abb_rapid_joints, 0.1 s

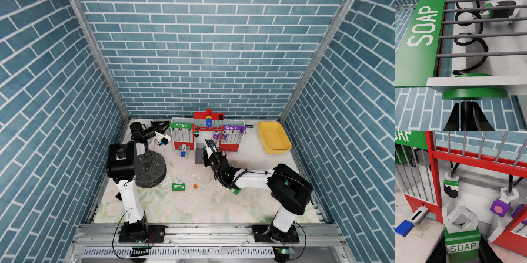R joints 49 102 49 34 31 4, 376 -2 150, 92 28 -28, 31 -94 9, 36. L joints 8 123 69 56 63 90, 522 222 190, 57 -82 2, 3 0 -100, 17. Camera -126 60 893, 64 -1 -77, 0 -100 1
T_ROB_R: MoveAbsJ [48.9,101.6,48.6,33.8,31.0,4.3], vmax, fine, tool0;
T_ROB_R: g_MoveTo 36.4;
T_ROB_L: MoveAbsJ [8.0,122.9,69.1,55.8,62.8,89.6], vmax, fine, tool0;
T_ROB_L: g_MoveTo 17.2;

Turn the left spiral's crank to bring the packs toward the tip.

T_ROB_R: MoveAbsJ [48.5,96.0,50.7,7.8,24.4,6.9], vmax, fine, tool0;
T_ROB_R: g_MoveTo 0.0;
T_ROB_L: MoveAbsJ [9.4,121.6,72.6,54.7,71.0,88.4], vmax, fine, tool0;
T_ROB_L: g_MoveTo 11.5;
